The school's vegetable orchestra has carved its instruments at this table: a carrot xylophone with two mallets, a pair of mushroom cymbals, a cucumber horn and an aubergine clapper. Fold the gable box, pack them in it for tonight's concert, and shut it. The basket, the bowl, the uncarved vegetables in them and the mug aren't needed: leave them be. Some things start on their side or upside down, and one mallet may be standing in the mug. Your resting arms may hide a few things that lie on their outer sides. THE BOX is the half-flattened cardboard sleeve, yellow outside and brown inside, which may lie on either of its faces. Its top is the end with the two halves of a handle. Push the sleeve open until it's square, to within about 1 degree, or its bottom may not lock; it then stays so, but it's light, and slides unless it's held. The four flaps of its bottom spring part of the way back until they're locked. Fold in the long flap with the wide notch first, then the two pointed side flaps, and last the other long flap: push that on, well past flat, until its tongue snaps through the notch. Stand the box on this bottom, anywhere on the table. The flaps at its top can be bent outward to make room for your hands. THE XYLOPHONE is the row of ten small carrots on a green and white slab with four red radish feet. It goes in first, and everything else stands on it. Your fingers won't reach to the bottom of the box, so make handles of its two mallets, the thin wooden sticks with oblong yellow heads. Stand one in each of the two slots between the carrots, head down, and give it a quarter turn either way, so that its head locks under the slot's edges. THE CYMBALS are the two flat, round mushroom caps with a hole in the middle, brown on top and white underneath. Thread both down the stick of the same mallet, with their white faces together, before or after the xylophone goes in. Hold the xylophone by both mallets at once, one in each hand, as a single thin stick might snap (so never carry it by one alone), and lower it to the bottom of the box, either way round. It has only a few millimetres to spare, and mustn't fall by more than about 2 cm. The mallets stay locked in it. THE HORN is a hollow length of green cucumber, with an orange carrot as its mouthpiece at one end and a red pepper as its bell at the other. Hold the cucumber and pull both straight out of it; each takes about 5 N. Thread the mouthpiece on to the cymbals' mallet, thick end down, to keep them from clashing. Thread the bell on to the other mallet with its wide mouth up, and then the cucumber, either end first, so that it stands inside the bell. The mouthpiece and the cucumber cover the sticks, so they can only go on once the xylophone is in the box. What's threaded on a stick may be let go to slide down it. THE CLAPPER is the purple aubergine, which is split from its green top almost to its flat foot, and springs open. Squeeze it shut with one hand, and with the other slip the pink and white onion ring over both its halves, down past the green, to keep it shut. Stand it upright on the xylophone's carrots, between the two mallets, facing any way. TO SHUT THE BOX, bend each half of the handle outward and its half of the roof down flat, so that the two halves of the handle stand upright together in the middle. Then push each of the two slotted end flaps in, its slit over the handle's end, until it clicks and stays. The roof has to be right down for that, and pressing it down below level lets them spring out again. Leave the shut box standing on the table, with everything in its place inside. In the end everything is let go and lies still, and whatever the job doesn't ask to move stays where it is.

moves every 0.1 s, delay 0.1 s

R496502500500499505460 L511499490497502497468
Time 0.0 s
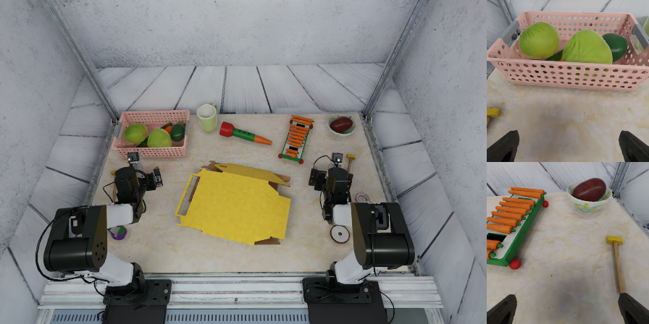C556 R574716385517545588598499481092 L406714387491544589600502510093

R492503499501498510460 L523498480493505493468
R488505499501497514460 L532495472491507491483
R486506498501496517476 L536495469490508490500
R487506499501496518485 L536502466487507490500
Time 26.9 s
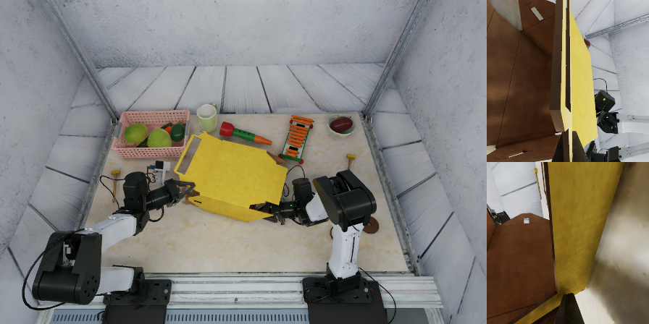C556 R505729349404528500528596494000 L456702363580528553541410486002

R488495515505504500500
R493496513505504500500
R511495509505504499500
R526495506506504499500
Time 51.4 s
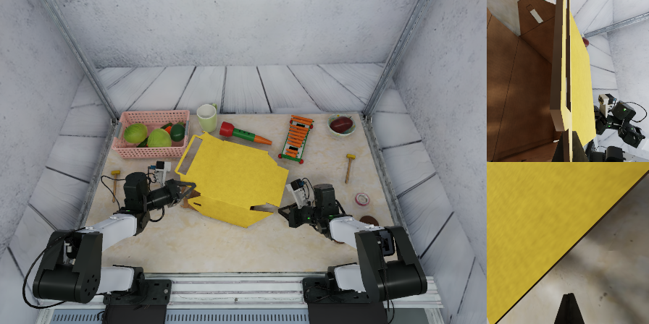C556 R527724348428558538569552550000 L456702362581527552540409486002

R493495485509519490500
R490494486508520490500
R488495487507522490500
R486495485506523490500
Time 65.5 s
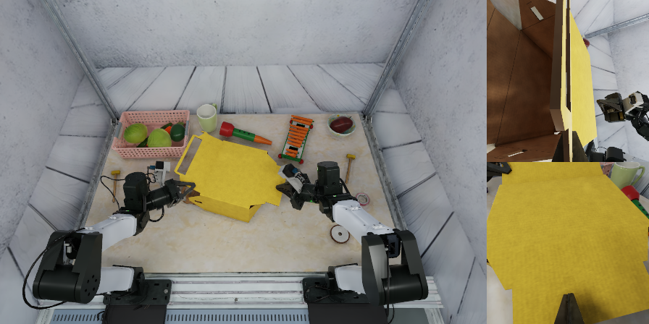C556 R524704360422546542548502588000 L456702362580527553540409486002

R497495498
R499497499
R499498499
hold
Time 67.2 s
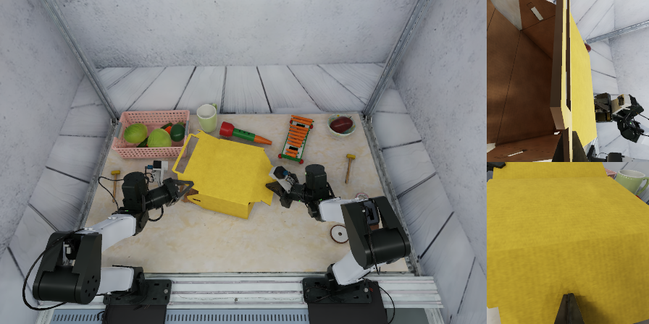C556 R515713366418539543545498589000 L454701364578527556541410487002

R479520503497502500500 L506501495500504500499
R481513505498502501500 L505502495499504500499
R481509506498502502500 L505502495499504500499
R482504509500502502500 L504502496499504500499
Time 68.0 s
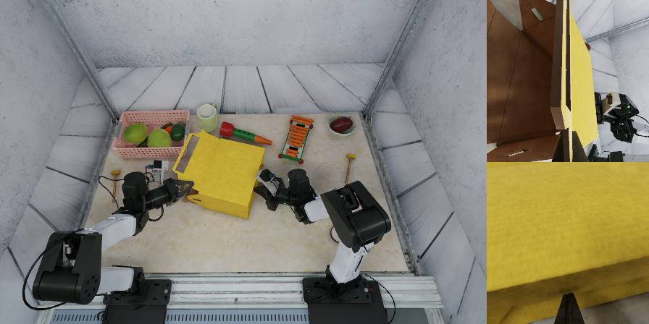C556 R505720367418540542547503588000 L455701364579527556542410485002

R478486511505499503500 L504502495498503499499
R483488509505499503500 L504502495498503499499
R487489508505499503500 L504502495498503499499
R490490508505499503500 L504502496497503499499
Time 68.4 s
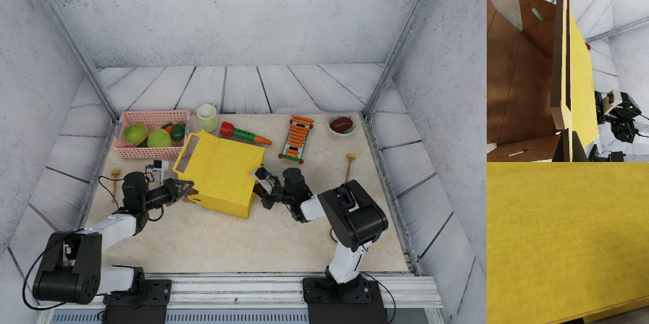C556 R502719368418539542547504588000 L455701364579527556542410485002

R490490507505499503500 L504502496497503499499
R500492504505499502500 L503502496497502499499
R510493501505499503500 L502503495497502499499
R520495498505499502500 L502503495497502499499
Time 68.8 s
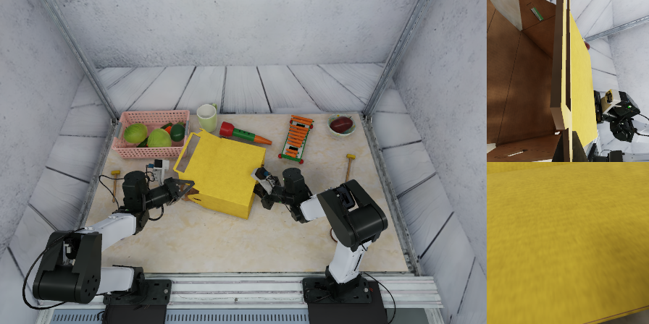C556 R502719368418539542547505588000 L455701364579527555541410484002

R528496495505499502500 L501504496
R535495494506499502500 L498504500
R537493492507499501500 L494503505499495501499
R541494489506499500500 L491502509501493502499
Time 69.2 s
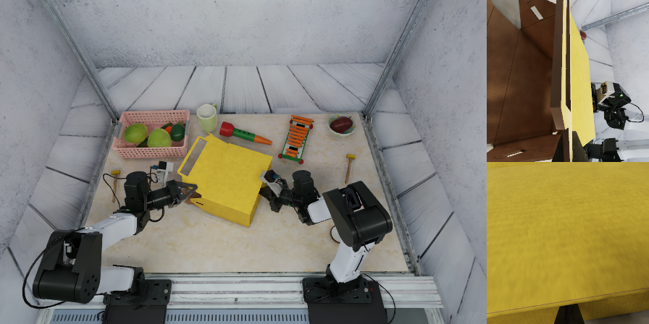C556 R508720366418539541547506588000 L458701360584526548538409484002

R542498486504498499500 L491501510502492502499
R540503484501497498500 L491501510502492502499
R528509483498497498500 L491501510502493502499
R522513481496497498500 L491500510502493502499
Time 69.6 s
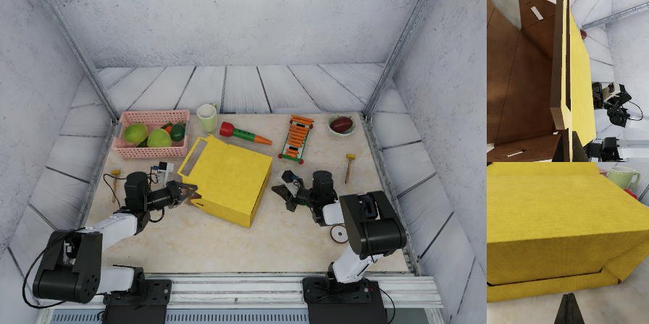C556 R523716365418534546549499587000 L458702360584527547538409485002

R520513480496497498500 L493499509502494502499
R521512482496498498500 L495499507502495501499
R521510484496499498500 L496499505501497501499
R516511484495499498500 L497498503
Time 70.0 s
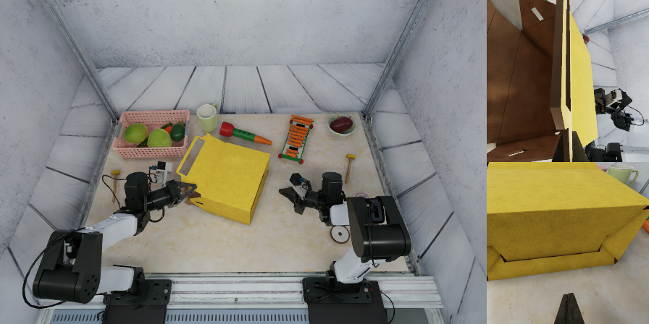C556 R528717363418535545547498588000 L457702362582528551540409485002

R513511485495499499500 L498498502
R512510486495499499500 L499498501
R512509487495499499500 L499498501
R512508488496499500500
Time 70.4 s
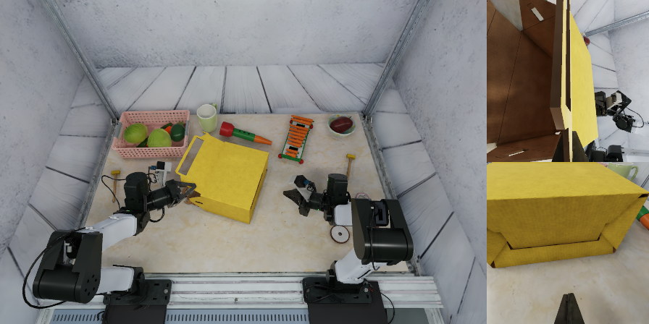C556 R532718361418536544547499588000 L457702362581528552540410486002

R511506489496499500500
R508505491497500500500
R505504492497500500500
R504503494
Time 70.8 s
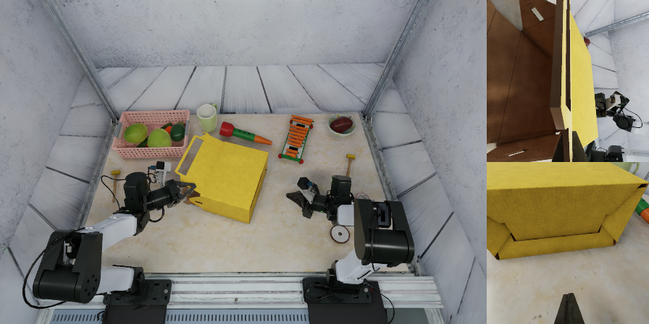C556 R534719360418537543546499589000 L456702362581528552540410486002

R504504494497500500500
R504504494497500500500
R504504495497500500500
R503503496
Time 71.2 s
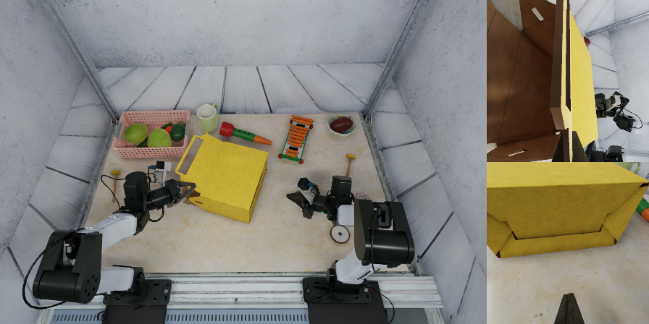C556 R535719359418538543546500589000 L456702362581528552540410486002

R501501497
R500500498
hold
hold
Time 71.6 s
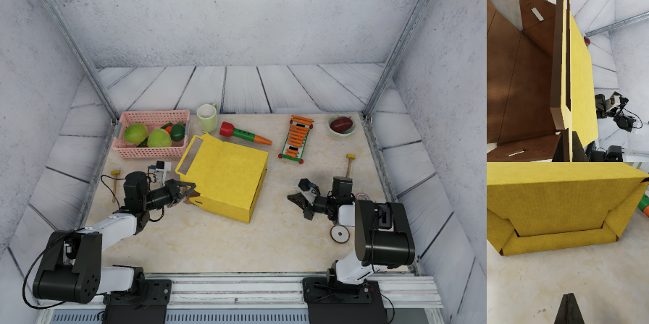C556 R535720358418538542546501589000 L456702362581528552540410486002

hold
hold
R505485512499499499500 L501481501502501501499
R510469523499497498500 L501463501504503503499
R513459530499496497500 L502459503508506506499
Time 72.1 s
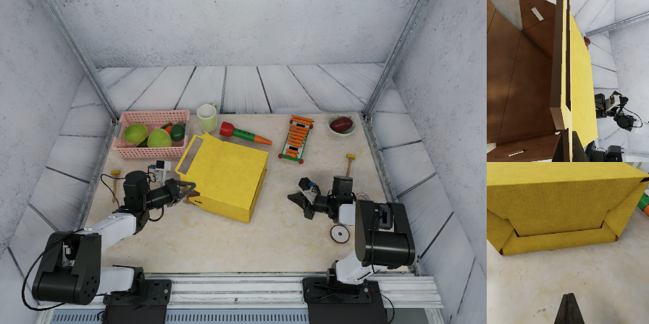C556 R535719359418539541546502589000 L456701362581528552541410486002

R511462524497495498500 L503468502510508508499
R507478510493494499500 L504488499507509509499
R506483506490494499500 L504496496506510510499
R506484509490494500500 L505493497508511510499
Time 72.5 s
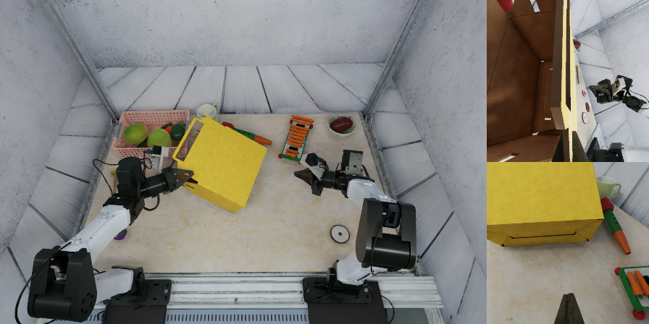C556 R540702372418539541542494590000 L457687365582527551546416472002

R506484510491495500500 L505490498510511509499
R506481511492495500500 L505489499511511509499
R507480512491495501500 L505490499511512510499
R507481513492495501500 L505491499511511509499
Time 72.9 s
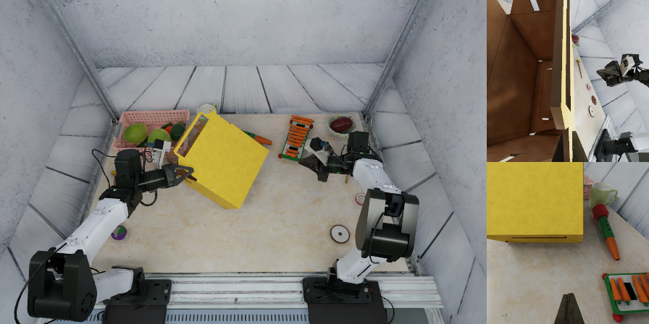C556 R543693378417541537539495592000 L457682365583530547550423461002

R507481513492495502500 L506491498511512509499
R506481512492495502500 L506492497511512509499
R505481512492495502500 L507492498511512509499
R503491505492496502500 L508490498513514510499
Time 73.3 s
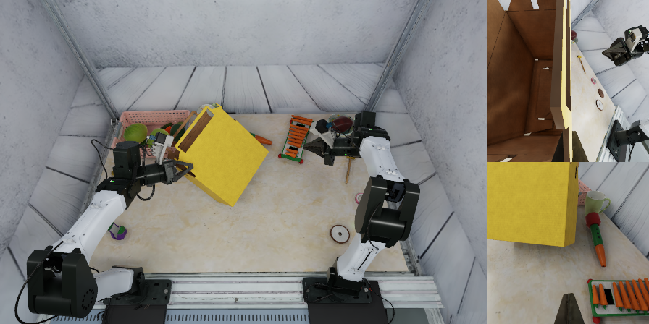C556 R547683386416542534535494594000 L458678366584533544553434448002

R500502496491497503500 L509490497515515511499
R498510492491498503500 L510490496516517512499
R498511494493499502500 L510492495517517513499
R498509498495500502500 L511495494517518514499
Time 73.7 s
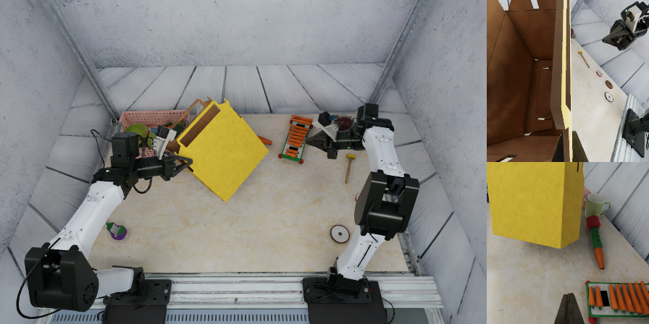C556 R548679388415543530532496595000 L458673367584537540554451431002

R498508499495500502500 L512497494517518514499
R499508499495500502500 L511501494517517514499
R499507499496500501500 L510503495517517514499
R499504499 L510506495517516515499
